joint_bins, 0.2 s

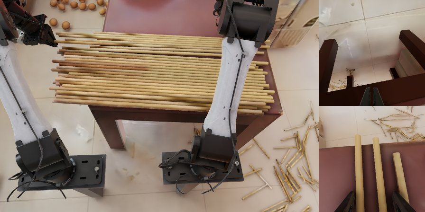R joints -14 137 104 -51 39 83, 430 -393 14, -9 -63 -78, -99 15 -1, 54. L joints 21 142 111 -61 23 -61, 457 287 -13, 12 -36 -92, 98 -11 17, 6. Camera -124 -36 608, 46 -6 -89, -5 -100 4

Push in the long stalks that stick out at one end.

131 128 128 126 128 132 146 126 129 129 126 128 126 18
